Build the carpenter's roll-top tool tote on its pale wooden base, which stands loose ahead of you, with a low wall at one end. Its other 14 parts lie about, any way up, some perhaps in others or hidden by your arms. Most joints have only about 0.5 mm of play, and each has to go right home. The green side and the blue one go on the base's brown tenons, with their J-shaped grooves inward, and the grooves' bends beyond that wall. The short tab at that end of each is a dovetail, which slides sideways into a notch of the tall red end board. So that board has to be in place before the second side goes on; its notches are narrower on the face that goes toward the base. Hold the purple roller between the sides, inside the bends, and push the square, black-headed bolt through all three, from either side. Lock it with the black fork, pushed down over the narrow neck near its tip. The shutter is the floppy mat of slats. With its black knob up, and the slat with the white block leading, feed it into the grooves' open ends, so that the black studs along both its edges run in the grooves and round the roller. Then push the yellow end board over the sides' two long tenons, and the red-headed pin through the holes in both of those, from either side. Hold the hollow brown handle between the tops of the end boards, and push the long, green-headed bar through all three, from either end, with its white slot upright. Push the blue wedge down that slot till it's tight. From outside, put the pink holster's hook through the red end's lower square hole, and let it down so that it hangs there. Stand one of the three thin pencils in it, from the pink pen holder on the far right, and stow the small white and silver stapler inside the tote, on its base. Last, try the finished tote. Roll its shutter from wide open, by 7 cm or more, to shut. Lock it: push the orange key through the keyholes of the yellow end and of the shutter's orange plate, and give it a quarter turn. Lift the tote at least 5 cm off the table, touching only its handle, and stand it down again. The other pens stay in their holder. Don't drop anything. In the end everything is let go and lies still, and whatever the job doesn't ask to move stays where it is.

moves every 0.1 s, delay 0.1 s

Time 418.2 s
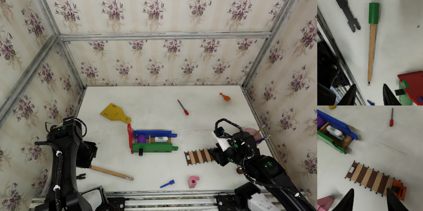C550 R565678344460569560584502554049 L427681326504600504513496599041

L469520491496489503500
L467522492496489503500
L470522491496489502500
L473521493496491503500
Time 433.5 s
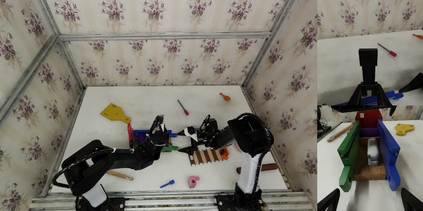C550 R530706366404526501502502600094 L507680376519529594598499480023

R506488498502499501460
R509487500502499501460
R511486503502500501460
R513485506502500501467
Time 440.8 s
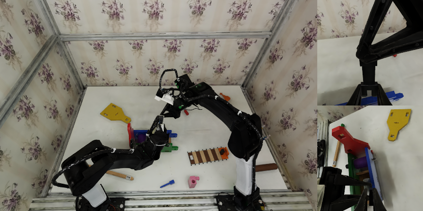C550 R506666381427569495519527594005 L507680376519529594598499481024

R500499498
R500499498
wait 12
L501500500500500500521
L501500500500500500521
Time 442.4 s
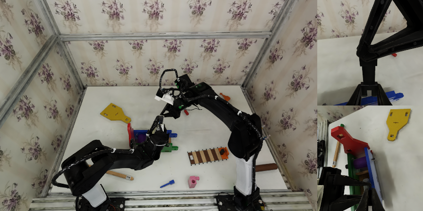C550 R506667381428569495519528594005 L507680376519529594598499481029

L501500500500500500515
R500497501
R500497503
R500497502
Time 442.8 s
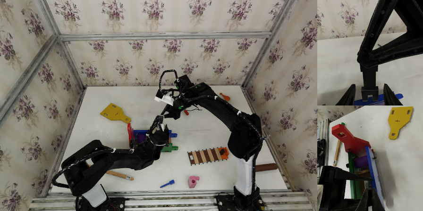C550 R506667380428569493518528594005 L507679376519528594598498480043

R500497502 L499500496
R500497502 L498499492
R500497503 L497498489
R500497502 L494500488
R499497502 L491505487498499502500
R499497502 L489511486497498503500
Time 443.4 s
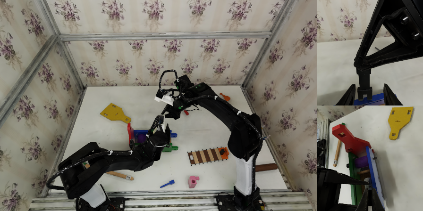C550 R506667380428569493518529594005 L508674374522525594598496479043

R499497502 L489513485496498504500
R499497502 L490512485496498504500
R499497501 L490512486496498504500
R499498502 L489512487497498504500
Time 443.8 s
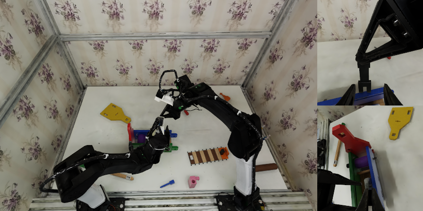C550 R506667380428569493518528594005 L508673370522525594598495479043

R499498502 L489514490497498505500
R500498501 L489514490497498505500
R500498501 L489513489496498504500
L490512489496499504500
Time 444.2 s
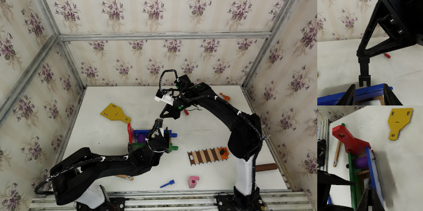C550 R505667380428569494518528594005 L507673368521525594598495479043

L490513492497499504500
L491515495497498505500
L491517496497498505500
L492516496497499505500
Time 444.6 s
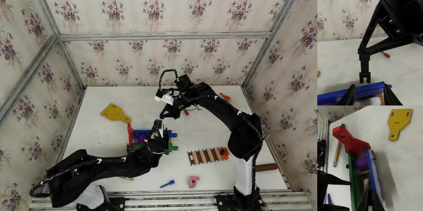C550 R505666380427569494518528594005 L506672367521525594598495479043

L493516496497499505500
L494513497497499504500
L496508499498499502500
L498504499
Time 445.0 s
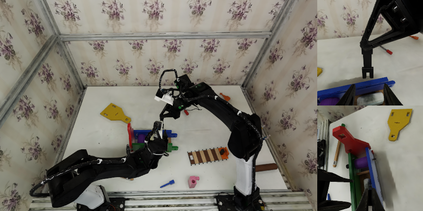C550 R505666380427569494518528594005 L505675366520528594598498480043

L499503500
hold
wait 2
R492498500502499500496 L496504496499500501500
R484497502503498500495 L491508491498499501500
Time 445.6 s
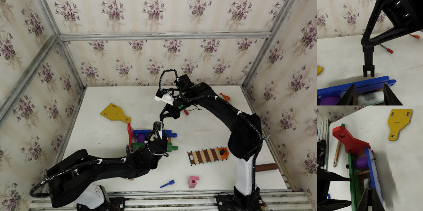C550 R505666380427568494518528594005 L504676366519528594598498480043

R472494506506496500495 L482512481497498501500
R461498508508495499495 L476510474496496500500
R465508508506496496495 L478506476497496499500
R467521508506496494495 L477506477496494499500
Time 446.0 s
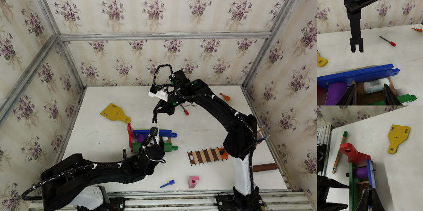C550 R494658382424565496510518598005 L499680358518532593598499482043

R468528511508496493495 L475511476495494500500
R471530512508496493495 L475512477494494501500
R474538507509495494495 L471514475493493502500
R478544503510495494495 L469516473493492503500
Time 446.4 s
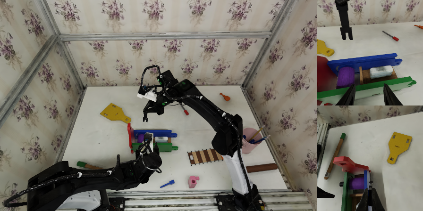C550 R484661383425566497506512599005 L494682352515536592599497485043

R485545500509496495495 L465523472491491504500
R489543500509497495495 L464527475491490504500
R493535502508499496495 L468523482493491504500
R496523502508500498495 L474523491494492504500
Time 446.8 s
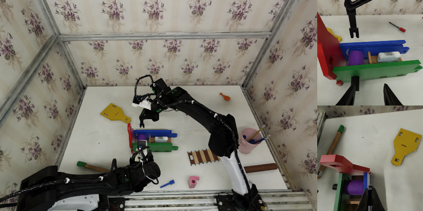C550 R480673381428569495501508600005 L486687343510543589599496490043

R497515502507500499495 L480521498496493503500
R499510500507500500495 L485519502497494502500
R499503499507500500495 L488517502497495502500
R500501498507501500495 L493513505498496500500
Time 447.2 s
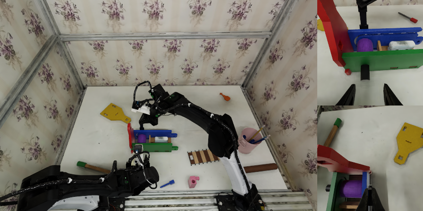C550 R479680379429570496500506600005 L480695341503548587600500496043

R499498499506501500495 L498509506
R500499499505501500495 L500509506
R500500500505501500495 L501509506
R502502499504501499495 L502508506
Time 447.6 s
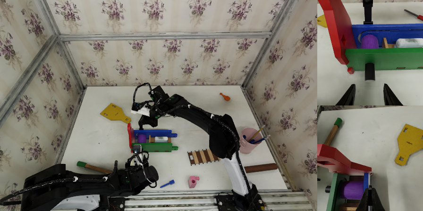C550 R478680379428569497499504600005 L479697342501549587600499499043

R502502498504501499495 L502507506
R501500499504501499495 L502504504
R502499500504501499495 L502502503
R502499500503501499495 L502502502
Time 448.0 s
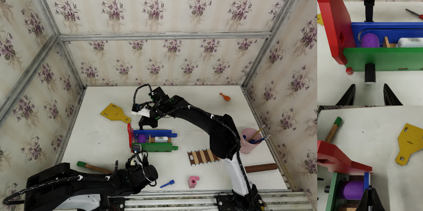C550 R478681378428569497499504600005 L480699344502548587600498499043

R502499500503501499495 L501502502
R502499500503501499495 L500502501
R501499500503501499495 L500502501
L500502501
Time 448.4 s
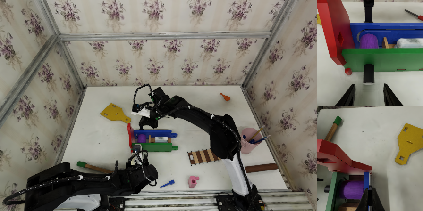C550 R479681378428570498500502600005 L480699344502549587600498499043

hold
R501501501
R501501501
hold
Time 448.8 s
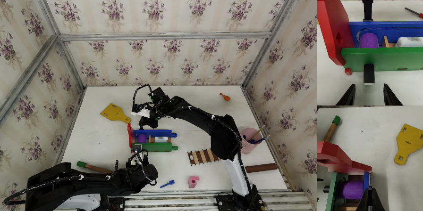C550 R479681378429570500500501600005 L480700344502549587600499498043

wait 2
L500502505
L500504509
L500506512500499501500
L502506512
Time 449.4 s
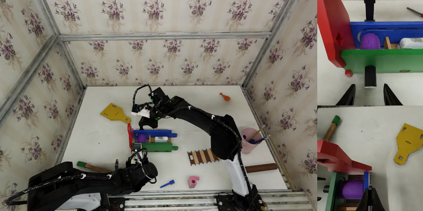C550 R479681378429570500500501600005 L479701346500550587600500500043

L504504511
L505503510
L505501507501502498500
L504502507
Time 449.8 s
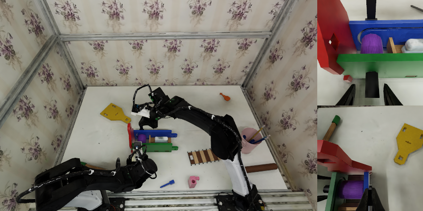C550 R479681378429570500500501600005 L479703349499550587600501501043

L504502507
L503502507
L503501504
L503499502
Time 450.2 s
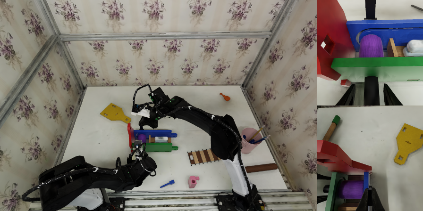C550 R479681378429570500500501600005 L479704351500550587600501500043

L503499501
L502500500
hold
hold
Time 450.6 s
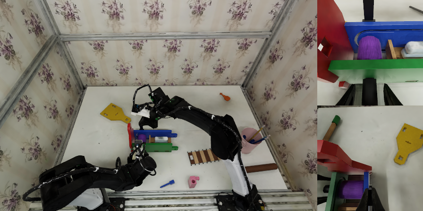C550 R479681378429570500500501600005 L480704351501549587600500499043

L500500500500500500465
L500500500500500500465
L500500500500500500482
L500500500500500500490
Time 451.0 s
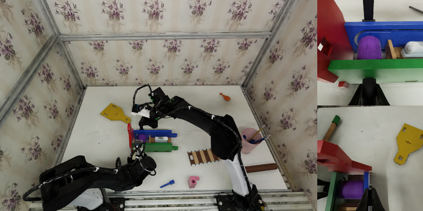C550 R479681378429570500500501600005 L480704351501549587600499499019

L500500500500500500490
L500500500500500500490
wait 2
L500499501
L501499503
L501499503
L501499502
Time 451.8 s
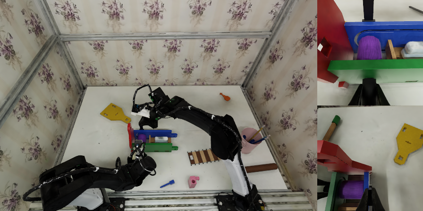C550 R479681378429570500500501600005 L480704352501549587600499499020

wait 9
R500500499
R501501497
R501501496
R501502495499500500495
R501503496
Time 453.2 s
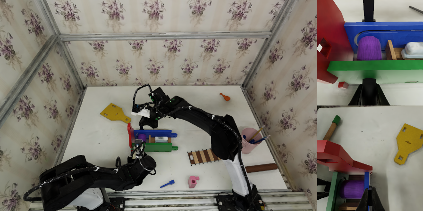C550 R479680378429570500500501600005 L480704352501549587600500499020

R501504496
R500508496
R500510496
R500512496
R500512496
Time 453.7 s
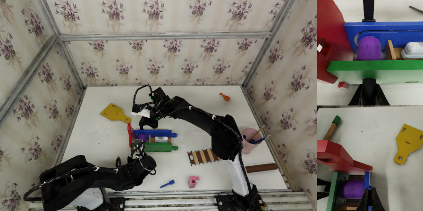C550 R479681378428570500500500600005 L480704352501550587600500499020

R500512496
R500511496
R503517497498501498495
R504521497497501497495
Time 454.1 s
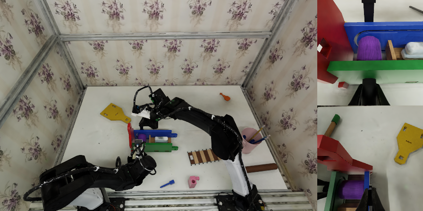C550 R479682378428570500500500600005 L480704352501550587600500499020

R506523498497502496495
R505523497497502496495
R504524497497501497495
R504523497497501497495
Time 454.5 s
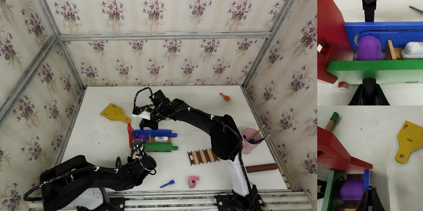C550 R479684378428570500500500600005 L480704352501550587600500499019

R504524496497501496495
R503525495496501496495
R504523495496501496495
R504522495496501496495
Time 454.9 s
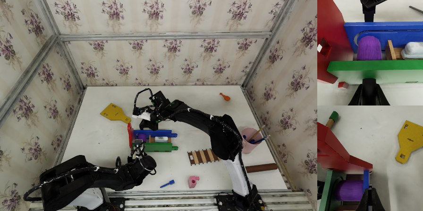C550 R479686378428569501500500600005 L480704352501550587600500499019

R505521495496501496495
R505521495496501496495
R505520496496501496495
R506520497496502496495
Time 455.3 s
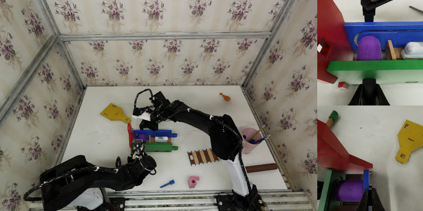C550 R479686378428569501500499600005 L480704352501550587600500499019

R505519497496502496495
R505518497496501496495
R505517496496501496495
R504517496496501496495
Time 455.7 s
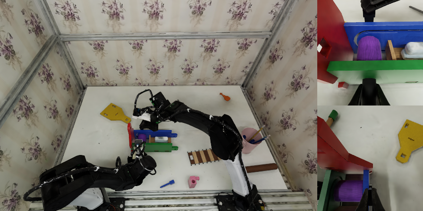C550 R479687378428569501500499600005 L480704352501550587600500499020

R504517496496501496495
R504516496496501496495
R504515496496501496495
R504514496496501496495
R504514496496501496495
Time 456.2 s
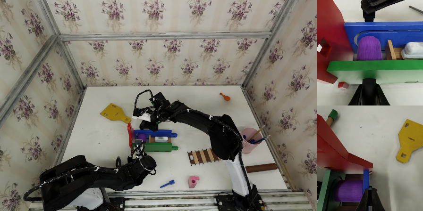C550 R479687378428569501500499600005 L480704352501550587600500499020

R503513497497501496495
R503512497497501497495
R503510497497501497495
R503510497498501497495
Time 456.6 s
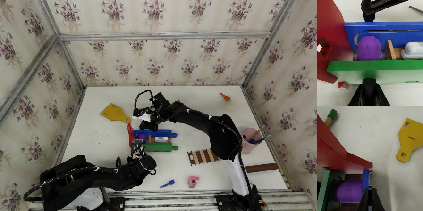C550 R479688378428569501501500600005 L480704352501550587600500499020

R503510497498500497495
R503510497498500497495
R503510497498500497495
R503509497498500497495
R503509497498500497495
R503509497498500497495
R503509497498500497495
R503509497498500497495
R503509497498500497495
R503509497498500497495
R503507498
R503505498499500498495
R502502500499500499495
R501499502500501501495
R501499502
R501499502
R501499502500500500531 L500500500500499500531
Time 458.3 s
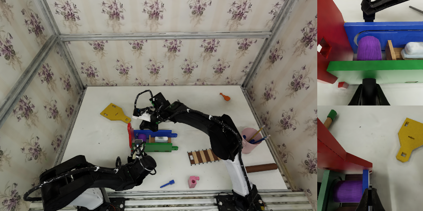C550 R479688378428569501502501600005 L480704352501550587600500499020

R501499502501500500531 L500500500500499500531
R499495504502500502523 L499501500500499500520
R490474512508499508500 L496504499
R485460516511499512500 L495505498
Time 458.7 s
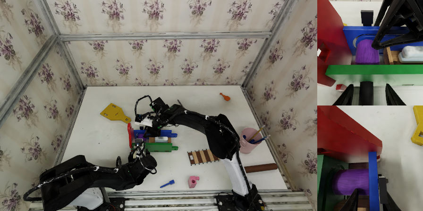C550 R484698374436577494503511599036 L481702353501548588600498500049

R484460516511499512500 L496505498
R493455514511499511513 L497502494
R504452510509499510513 L498500490
R517451505506501507507 L497498488
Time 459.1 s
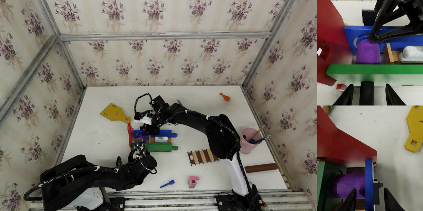C550 R482693376433574498503506600045 L481703352501549587600498500049

R528457503503503504500 L498495487
R539472498498507499500 L497493489
R545486491494511496500 L497494490
R541496488493512494500 L497494492
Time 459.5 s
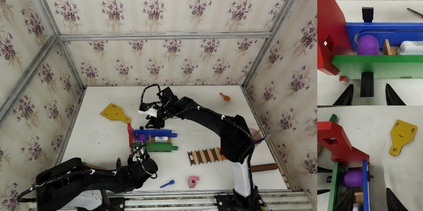C550 R490677378429570506509501600048 L481702348501549587600498500049

R543499488493514493500 L497494492
R544500490494516493500 L498494492
R548501491494517493500 L498494492
R549502491494518493500 L498494492
